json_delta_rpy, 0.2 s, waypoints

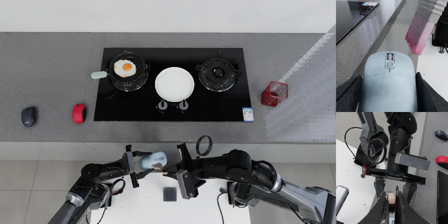R 56 10 235, 0 84 -55, 90 24 36, 5. L 109 75 75, 25 -90 -37, -97 -22 -11, 55. Camera -3 4 893, 36 0 -93, -1 -100 -1

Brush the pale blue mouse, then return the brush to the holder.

{"right": {"grip": 0.00}, "left": {"position": {"x": 9.6, "y": -0.1, "z": 2.0}, "rotation": {"roll": 0.0, "pitch": 0.6, "yaw": 1.6}, "grip": 0.15}}
